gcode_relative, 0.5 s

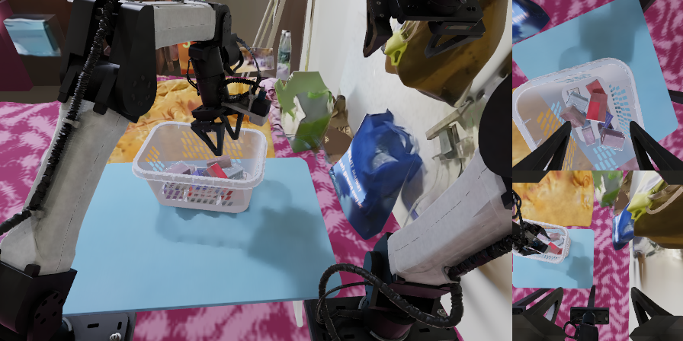R 269 -271 410, 45 1 -89, 0 -100 0, 94. L 371 -14 167, -27 -20 -94, -87 46 16, 77. Camera -166 -11 576, 73 -10 -67, -9 -99 5

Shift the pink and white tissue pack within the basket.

T2 G91 G1 X-0.6 Y2.6 Z-13.7 A0.0 B0.3 C-0.1 S76.5
